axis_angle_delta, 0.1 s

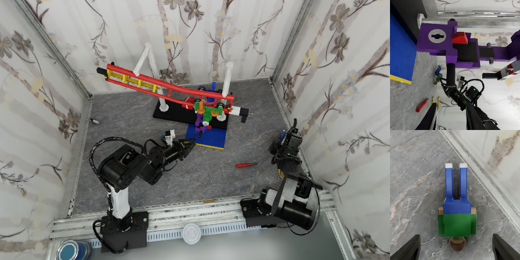R 256 -453 54, 57 -35 -74, -52 -86 0, 79. L 293 -21 127, 46 -89 0, -1 -1 100, 33. Camera -129 -4 961, 50 -3 -86, -10 -99 -2

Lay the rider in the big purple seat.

right position: 1.1 -0.7 -1.7; rotation: -0.32 -0.81 0.50 1.0; gripper: 7.9
left gripper: 3.4
